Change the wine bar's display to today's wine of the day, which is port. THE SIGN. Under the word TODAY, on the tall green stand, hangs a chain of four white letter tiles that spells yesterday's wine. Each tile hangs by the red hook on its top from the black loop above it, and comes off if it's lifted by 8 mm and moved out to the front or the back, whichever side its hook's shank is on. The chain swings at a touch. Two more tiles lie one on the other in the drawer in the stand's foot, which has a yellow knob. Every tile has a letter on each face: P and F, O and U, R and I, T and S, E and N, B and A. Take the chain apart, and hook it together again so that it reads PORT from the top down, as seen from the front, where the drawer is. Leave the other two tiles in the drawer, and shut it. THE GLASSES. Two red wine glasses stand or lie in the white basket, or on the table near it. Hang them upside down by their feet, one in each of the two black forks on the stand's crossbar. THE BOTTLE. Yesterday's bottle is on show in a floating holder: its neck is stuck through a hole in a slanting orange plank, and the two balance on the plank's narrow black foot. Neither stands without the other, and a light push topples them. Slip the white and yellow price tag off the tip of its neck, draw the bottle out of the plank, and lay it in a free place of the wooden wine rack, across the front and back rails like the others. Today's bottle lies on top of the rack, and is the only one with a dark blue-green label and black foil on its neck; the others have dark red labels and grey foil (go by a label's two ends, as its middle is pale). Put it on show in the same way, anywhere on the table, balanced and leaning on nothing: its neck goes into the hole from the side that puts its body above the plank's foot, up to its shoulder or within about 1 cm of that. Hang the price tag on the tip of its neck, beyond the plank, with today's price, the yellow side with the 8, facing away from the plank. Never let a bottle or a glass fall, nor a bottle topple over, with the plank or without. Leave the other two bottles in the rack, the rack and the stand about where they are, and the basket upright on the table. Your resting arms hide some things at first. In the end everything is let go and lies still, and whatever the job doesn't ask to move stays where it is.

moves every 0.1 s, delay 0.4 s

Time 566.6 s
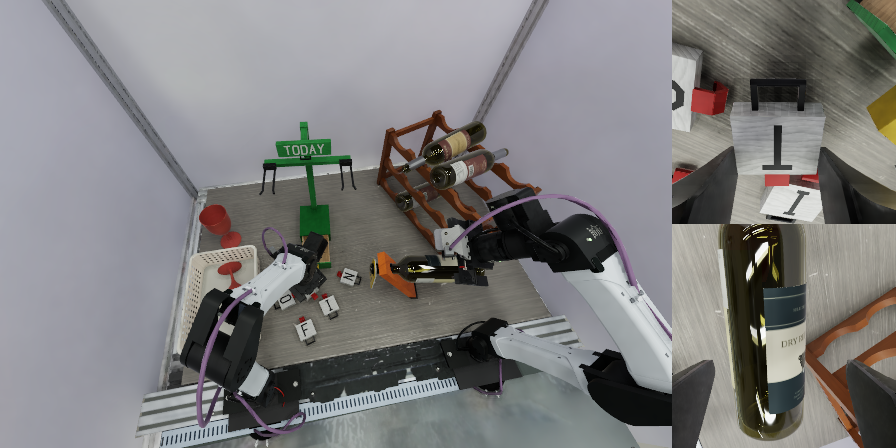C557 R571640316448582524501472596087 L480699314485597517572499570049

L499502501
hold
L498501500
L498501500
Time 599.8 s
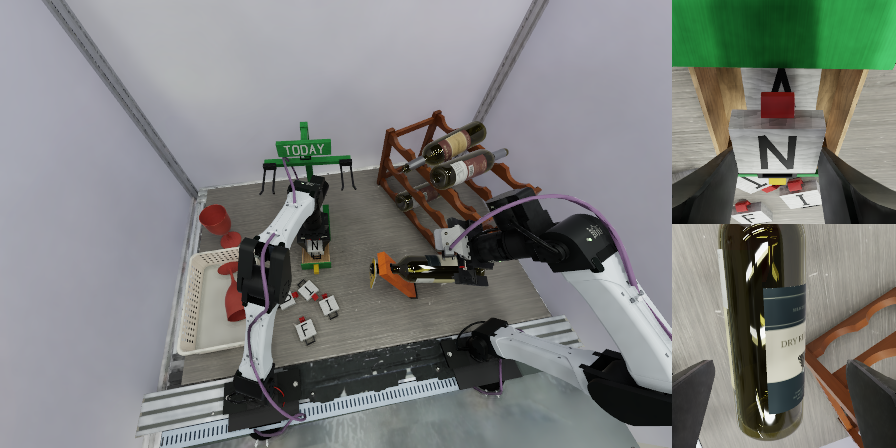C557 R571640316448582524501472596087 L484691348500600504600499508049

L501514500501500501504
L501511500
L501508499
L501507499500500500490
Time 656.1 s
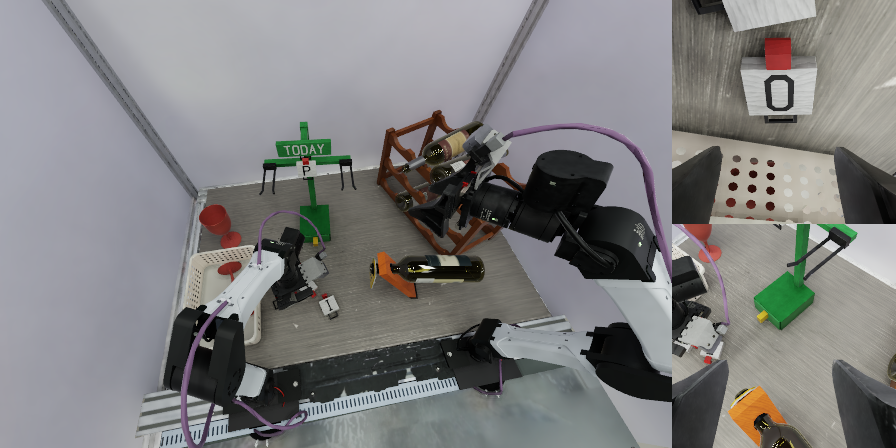C557 R542594326426526562564500577069 L461691307500600500543500410072

L501499502
L501499502
L501499502
L501499502
L501499502
L501499502
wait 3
L501509501501499500500
L501516501
L501518500500498500500
L500522498
L500521497
L500520497500497500500
L500518497500497500500
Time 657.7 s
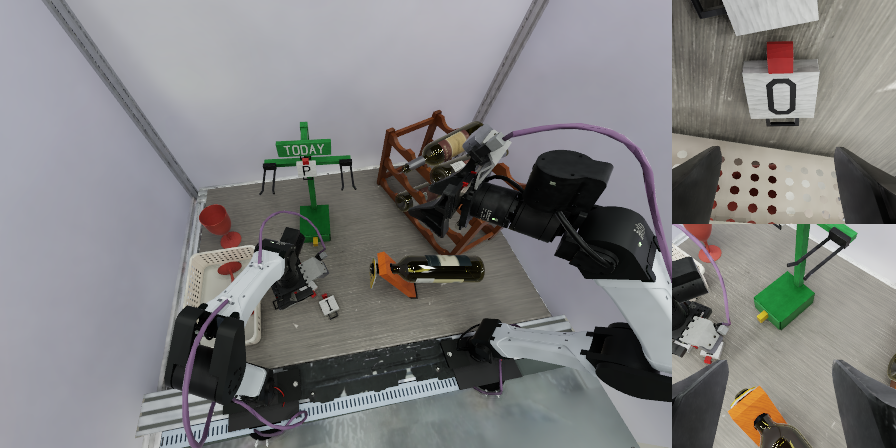C557 R542594326426526562564500577069 L461693308500600500543500410072

L500516498500497500500
L500515497500497500500
L499515497500497500500
L499515496500497500500
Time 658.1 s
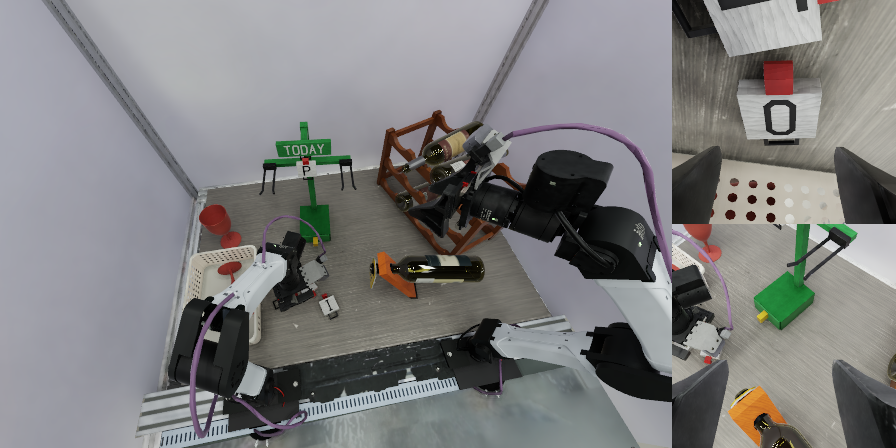C557 R542594326426526562564500577069 L461697307500600499544499410072

L499514496
L499511496
L500508496
L499506495
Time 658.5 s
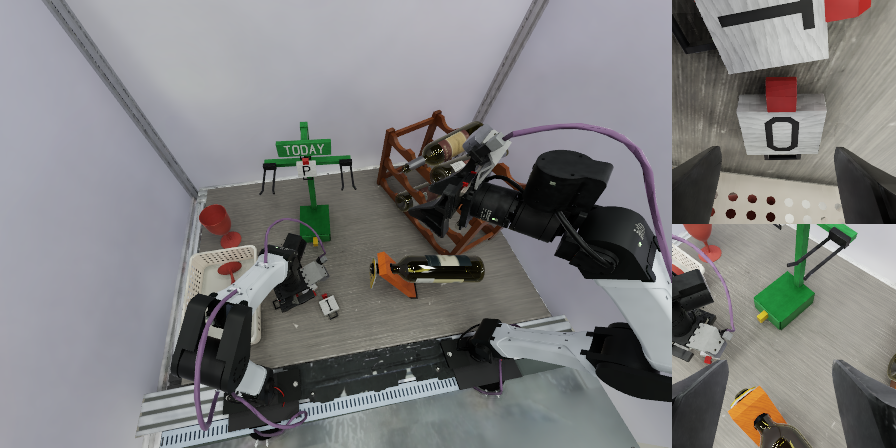C557 R542594326426526562564500577069 L461700308500600500545500411072

L499506495
L499506494
L499506494
L499505495
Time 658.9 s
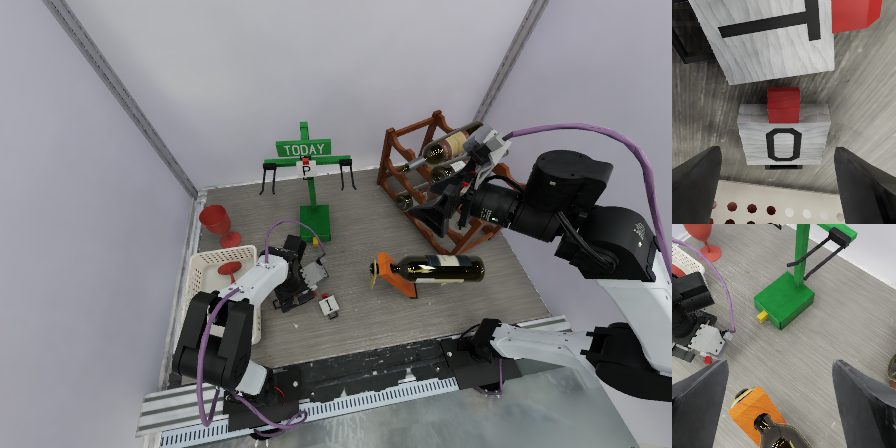C557 R542594326426526562564500577069 L461702308500600500545500411072

L500503497
hold
hold
hold
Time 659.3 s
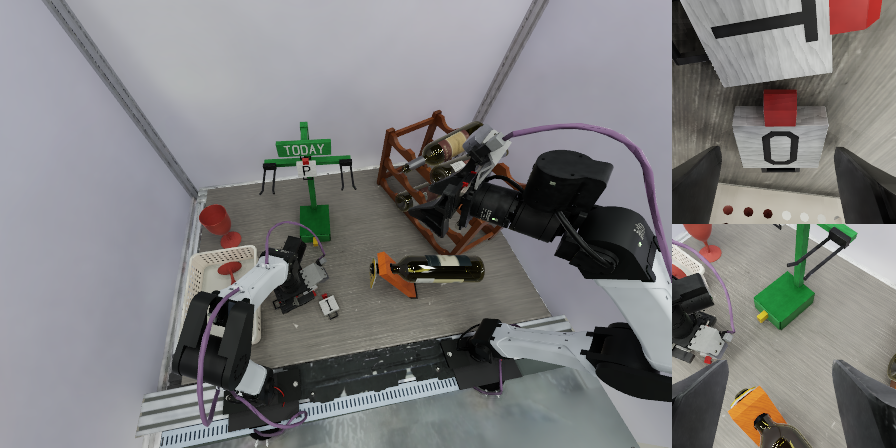C557 R542594326426526562564500577069 L461703307500600499546500411072

hold
L500500499499500500470
L500500499499500500470
L500500499499500500478
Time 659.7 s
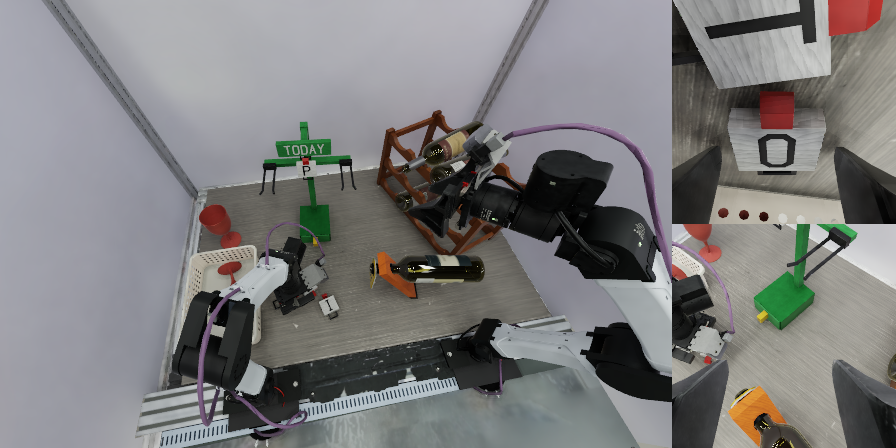C557 R542594326426526562564500577069 L461703307500600500547500412072

L500499500500500500494
L500499500500500500494
L500499500500500500494
L500487499500500500504
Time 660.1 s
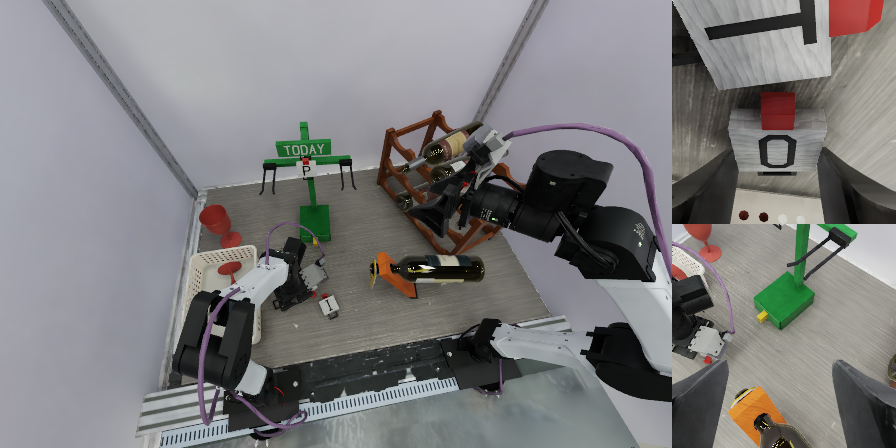C557 R542594326426526562564500577069 L461703307500600500547500412049

L500476499
L502465502502499499500
L504455507506498498500
L509451514513495496500
L512453517517493494500
L516458519520490492500
L518462522522489490500
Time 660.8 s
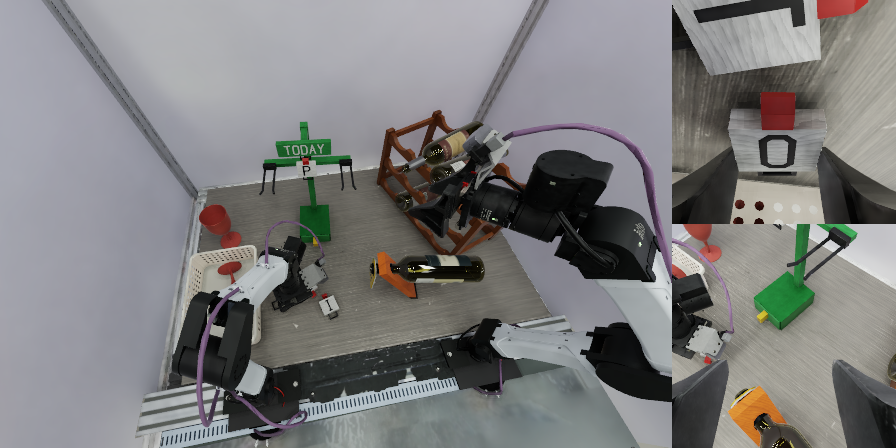C557 R542594326426526562564500577069 L461699306500600498548499412049

L521464525524488489500
L524465530527488487500
L525466533529488487500
L523468533529487486500
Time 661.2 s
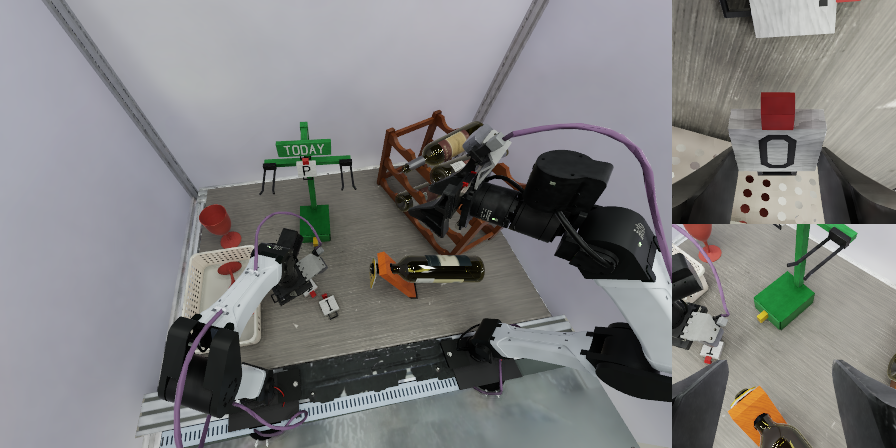C557 R542594326426526562564500577069 L462689309503599511555508417049

L522470532528487486500
L520469532528486487500
L519466534529486487500
L519464535530486487500
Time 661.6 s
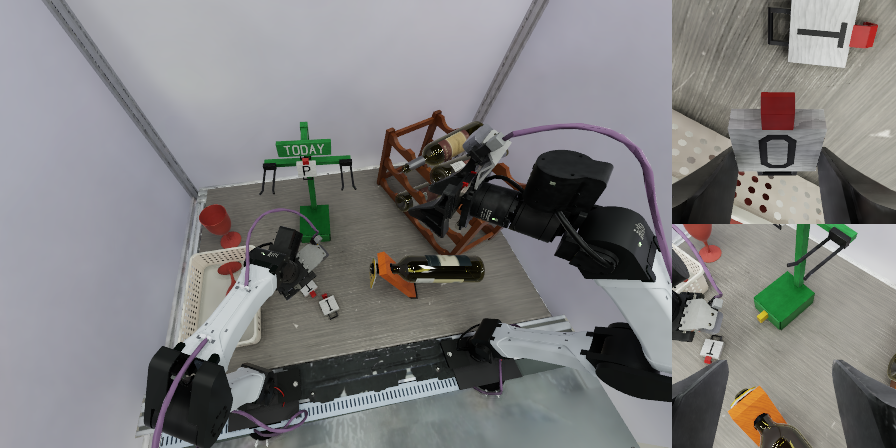C557 R542594326426526562564500577069 L468681315509594533566519427049

L518461536531486486500
L517459536532485485500
L516456536532485485500
L515453535533485484500
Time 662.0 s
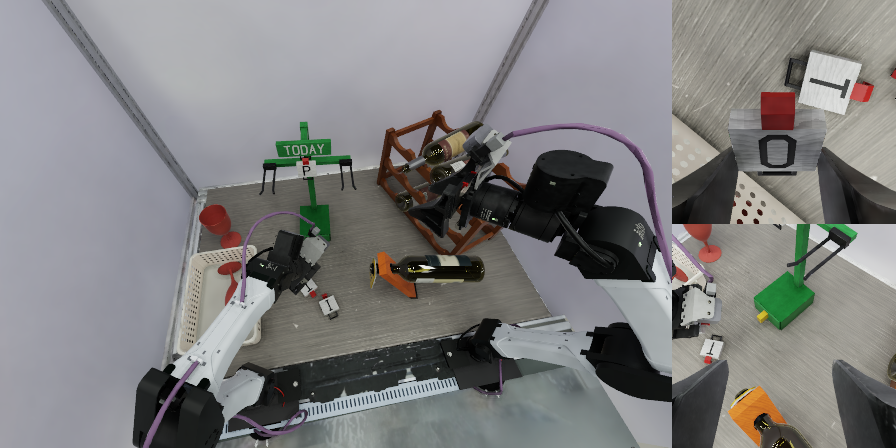C557 R542594326426526562564500577069 L472677321513585551576525440049

L515450535533485484500
L514449534534485483500
L513446533534485483500
L512444532534484482500
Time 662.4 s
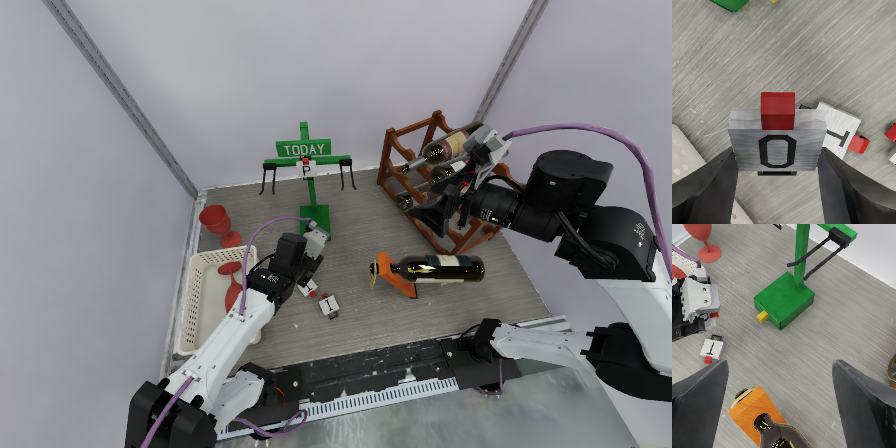C557 R542594326426526562564500577069 L476672327513571569585528455049

L511441531534484481500
L510438529534484480500
L508439528534484480500
L506440526533484480500
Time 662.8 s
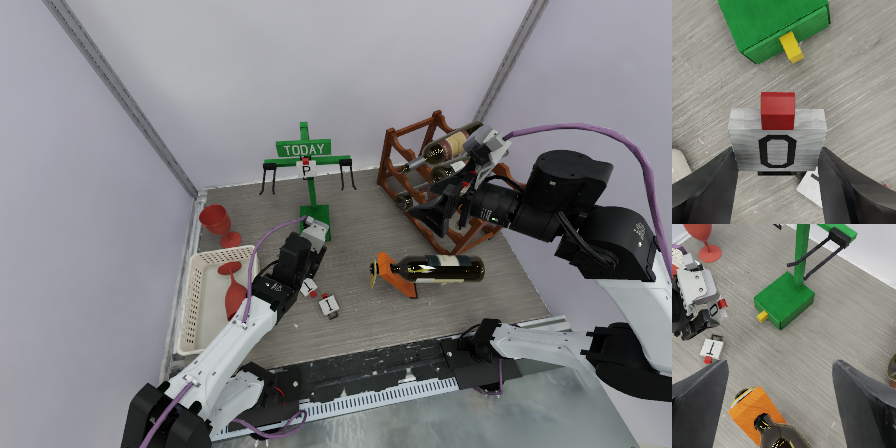C557 R542594326426526562564500577069 L480665335510552585593527473049

L505443527532484480500
L504445526530485480500
L503448528528487481500
L501450529526488483500
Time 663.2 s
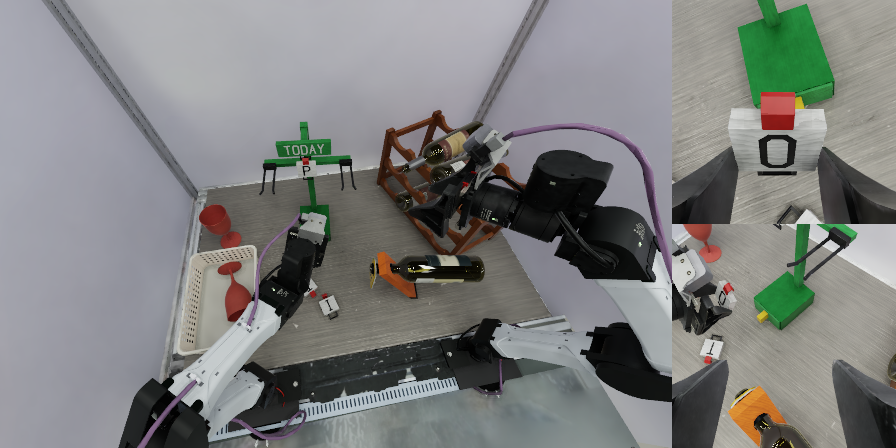C557 R542594326426526562564500577069 L482656340505532595597520488049

L500455534521491486500
L499457537518494489500
L499455533516496490500
L497455530515497491500
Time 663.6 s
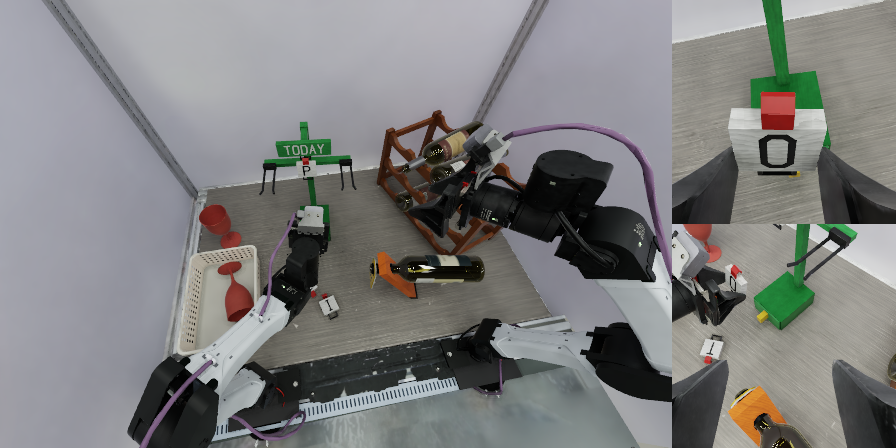C557 R542594326426526562564500577069 L483651348496515599599511502049

L500459525514499492500
L502462524513500493500
L502464522512501494500
L502465519512501494500
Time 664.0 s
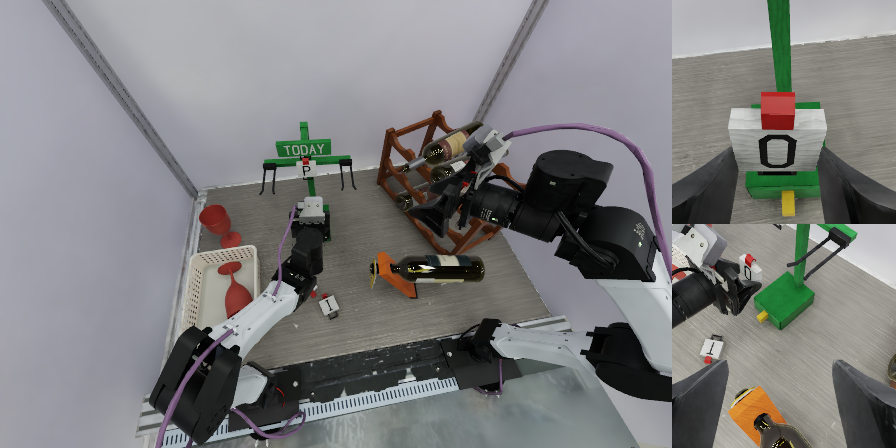C557 R542594326426526562564500577069 L482650357491510599599507508049

L503464514512501494500
L503464513512501494500
L503464513511500494500
L502463515512500494500
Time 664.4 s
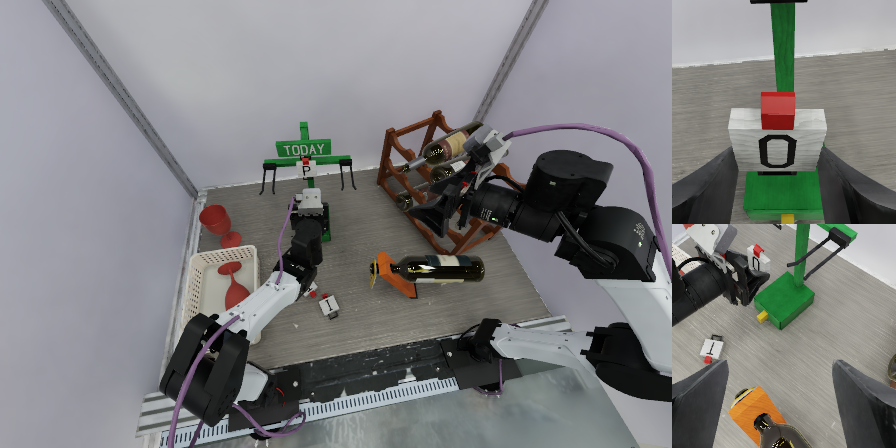C557 R542594326426526562564500577069 L482649362491509599599506508049

L501464516511500495500
L501467513511500495500
L502467510511500495500
L502467507511500495500
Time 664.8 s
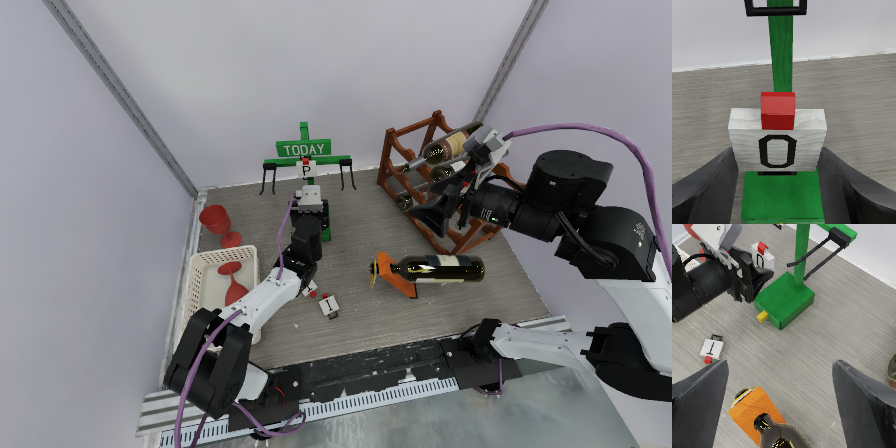C557 R542594326426526562564500577069 L482648364492509599600505508049

L502466506511500495500
L502465506511500495500
L502465506511500495500
L502467505511500495490
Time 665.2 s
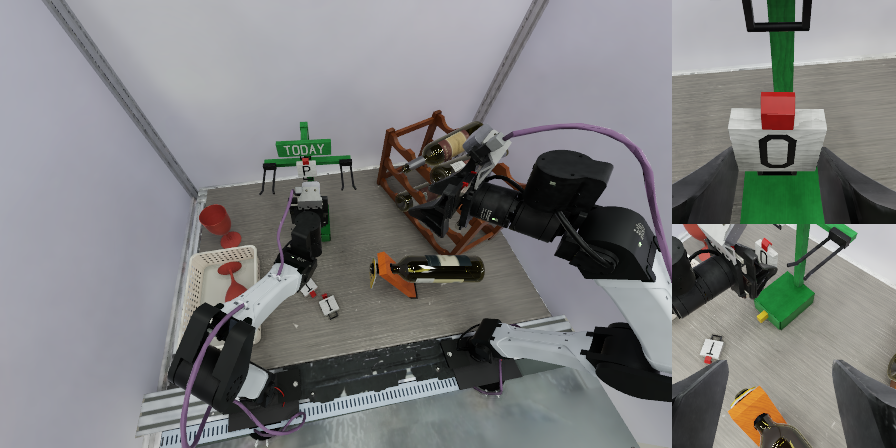C557 R542594326426526562564500577069 L482649366492509599600505508049

L501475503508500496490
L500486501505500498504
L499493500
L499496499
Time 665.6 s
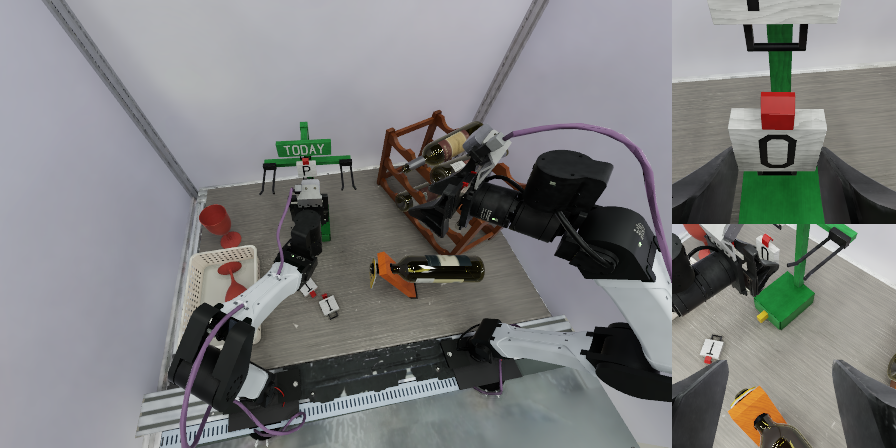C557 R542594326426526562564500577069 L482644367492504600600503508049

L499499499500500500490
hold
L500499499500500500504
hold
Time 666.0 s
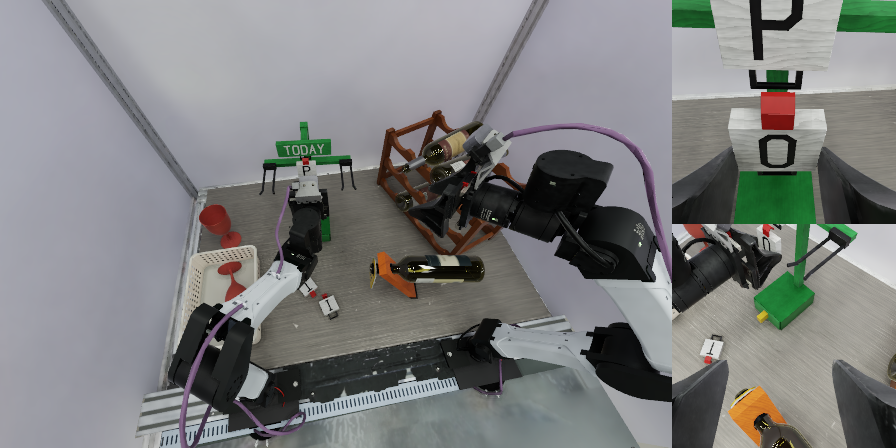C557 R542594326426526562564500577069 L482640368492500600600500508049

hold
L500499500500500500490
hold
L500499501500500500504
